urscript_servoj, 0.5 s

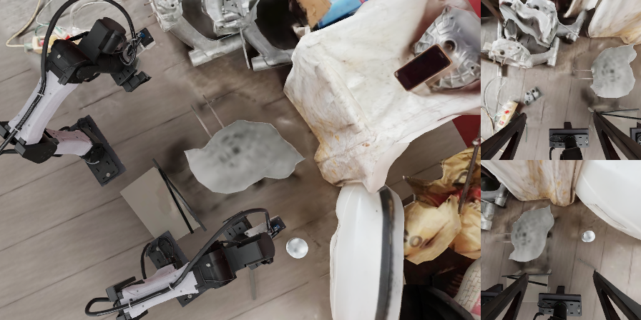R joints -13 74 87 -77 -9 -7, 276 -264 385, 47 6 -88, -3 -100 -9, 92. L joints 11 78 100 -85 6 12, 276 271 417, 46 0 -89, -3 -100 -1, 92. Camera 269 -218 1554, 7 11 -99, 82 -58 0
servoj([-0.2259, 1.2904, 1.5253, -1.3452, -0.1622, -0.1275]) # right
rq_move(0) # right
servoj([0.2001, 1.3597, 1.7378, -1.4870, 0.1023, 0.2141]) # left
rq_move(0) # left

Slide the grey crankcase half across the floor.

servoj([-0.2203, 1.2019, 1.1346, -1.0600, -0.3576, 0.0881]) # right
